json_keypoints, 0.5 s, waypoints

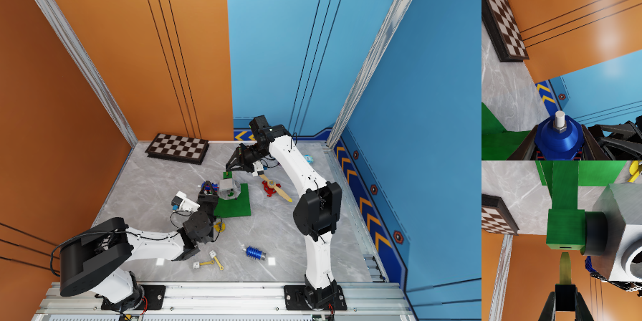R 388 -15 231, -5 78 -62, -100 -8 -2, 19. L 326 71 189, 100 7 1, 1 -35 94, 39. Camera -54 -64 796, 64 1 -77, 0 -100 -1
{"right": {"points": [393.9, -109.4, 305.6, 407.9, -13.8, 231.7, 368.5, -17.0, 230.8]}, "left": {"points": [206.6, 61.8, 188.0, 326.7, 60.4, 217.3, 325.8, 80.9, 161.6]}}

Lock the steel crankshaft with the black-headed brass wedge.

{"right": {"points": [400.3, -113.2, 285.0, 401.8, -17.3, 212.2, 381.8, -18.9, 212.4]}, "left": {"points": [206.3, 61.7, 187.9, 326.3, 62.0, 212.5, 325.6, 79.1, 166.1]}}
